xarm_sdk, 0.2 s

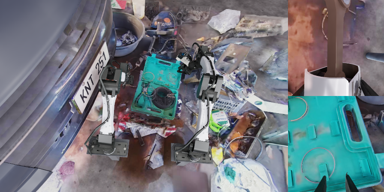R 552 -166 369, 23 66 -71, 93 -36 -4, 25. L 530 205 221, 49 -5 -87, 4 -100 8, 69. Camera -186 33 1276, 49 3 -87, 8 -100 1
right.set_servo_cartesian([552.3, -165.5, 369.2, -176.5, -44.3, 66.2])
right.set_gripper_position(235)
left.set_servo_cartesian([529.6, 205.2, 220.5, 174.6, -29.3, 5.1])
left.set_gripper_position(643)

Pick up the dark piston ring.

right.set_servo_cartesian([552.7, -158.6, 373.7, -176.8, -45.8, 67.5])
right.set_gripper_position(227)
left.set_servo_cartesian([541.3, 208.5, 180.3, 179.7, -31.3, 2.5])
left.set_gripper_position(266)
